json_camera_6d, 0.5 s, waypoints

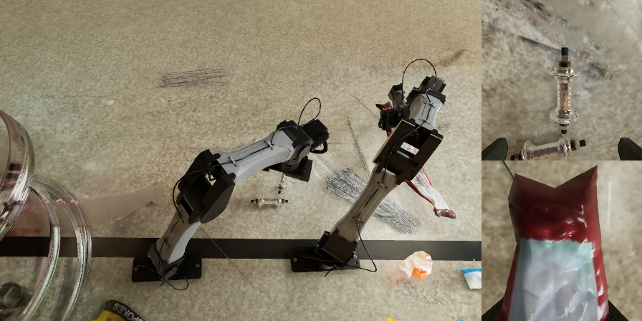R 538 -131 1051, 4 13 99, 100 -8 -3, 68. L 138 33 909, 4 32 95, 96 25 -12, 92. Camera 922, -1 -46 -89
{"right": {"position": [0.538, -0.131, 1.051], "rotation": [-0.071, -0.989, 0.132, 0.997, -0.075, -0.027], "gripper": 0.068}, "left": {"position": [0.138, 0.033, 0.909], "rotation": [0.275, -0.914, 0.299, 0.961, 0.248, -0.123], "gripper": 0.092}}

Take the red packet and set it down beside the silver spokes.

{"right": {"position": [0.539, -0.129, 1.056], "rotation": [-0.071, -0.989, 0.129, 0.997, -0.076, -0.029], "gripper": 0.028}, "left": {"position": [0.138, 0.038, 0.920], "rotation": [0.276, -0.913, 0.302, 0.961, 0.250, -0.121], "gripper": 0.073}}
